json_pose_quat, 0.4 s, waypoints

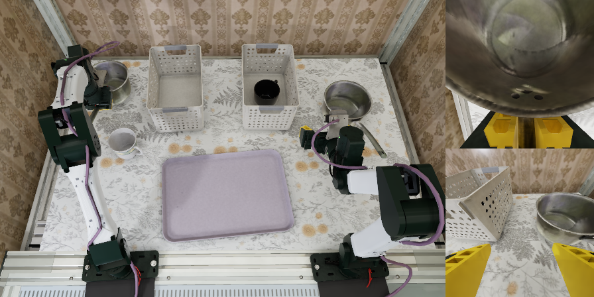R 386 -270 87, 91 13 -40, 11 -99 -6, 94. L 493 423 53, 20 -1 -98, 5 -100 2, 11. Camera -161 28 956, 48 0 -88, 0 -100 0
{"right": {"position": [0.386, -0.270, 0.087], "rotation": [0.054, -0.836, -0.032, -0.545], "gripper": 0.094}, "left": {"position": [0.493, 0.423, 0.053], "rotation": [0.005, 0.994, 0.026, 0.102], "gripper": 0.011}}

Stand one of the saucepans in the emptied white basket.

{"left": {"position": [0.502, 0.422, 0.111], "rotation": [-0.009, 0.989, 0.044, 0.140], "gripper": 0.000}}
